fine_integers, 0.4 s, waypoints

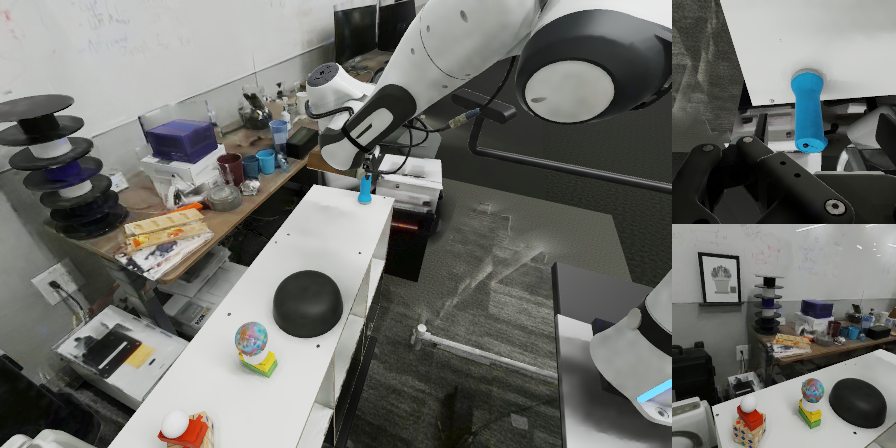R 651 -271 159, -4 -46 -89, 100 -2 -3, 80. Camera 356 477 633, 33 -70 -63, -90 -43 0
65073,-27139,15856,19853,19540,-5185,7961

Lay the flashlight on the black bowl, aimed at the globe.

65706,-35131,11836,21204,17182,-6088,7881
